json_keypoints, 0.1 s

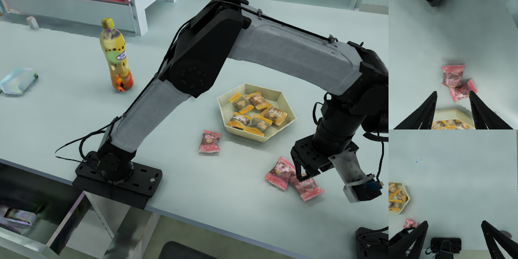R 271 -353 307, 45 1 -89, 2 -100 0, 95. L 106 -107 67, 0 1 -100, -68 74 0, 58. Camera -279 25 551, 64 22 -73, 32 -95 -1
{"right": {"points": [216.5, -353.5, 414.0, 269.6, -295.7, 306.8, 271.5, -410.2, 307.1]}, "left": {"points": [105.9, -107.8, 187.3, 80.0, -78.4, 67.4, 132.6, -135.6, 67.2]}}

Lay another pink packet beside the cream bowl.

{"right": {"points": [216.4, -353.5, 414.1, 269.6, -295.5, 306.9, 271.5, -410.1, 307.2]}, "left": {"points": [105.8, -107.8, 186.1, 80.3, -77.8, 66.1, 133.4, -135.9, 66.2]}}
